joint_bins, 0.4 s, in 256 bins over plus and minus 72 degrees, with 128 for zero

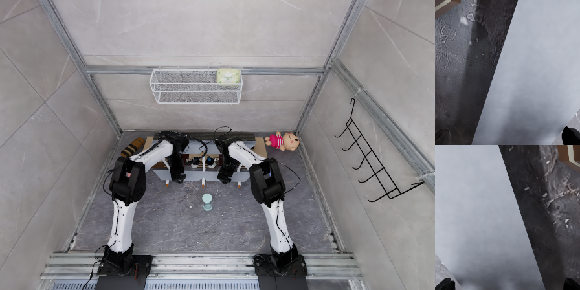R joints 27 129 106 -65 0 -44, 395 -113 42, 1 0 -100, 94 -35 1, 89. L joints -22 128 105 -66 -1 52, 404 145 40, 0 1 -100, -96 -28 -1, 89. Camera -125 -53 888, 65 -1 -76, 0 -100 0

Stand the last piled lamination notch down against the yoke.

128 128 128 128 128 128 254 128 128 128 128 128 128 255
